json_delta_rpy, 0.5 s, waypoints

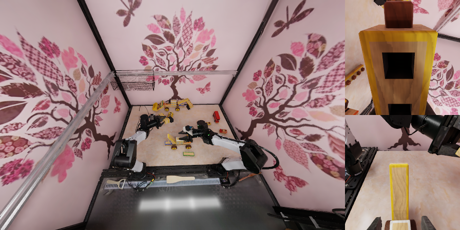R 217 2 186, 2 97 -26, 100 -2 0, 42. L 371 124 209, 50 -85 -14, 24 -2 97, 31. Camera -140 80 871, 64 -3 -77, -4 -100 0

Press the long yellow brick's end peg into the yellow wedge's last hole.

{"right": {"position": {"x": -2.1, "y": 1.8, "z": -4.6}, "rotation": {"roll": -0.9, "pitch": 0.4, "yaw": 0.8}, "grip": 0.46}, "left": {"position": {"x": -0.9, "y": 0.1, "z": 3.9}, "rotation": {"roll": 0.0, "pitch": -1.5, "yaw": -0.5}, "grip": 0.00}}
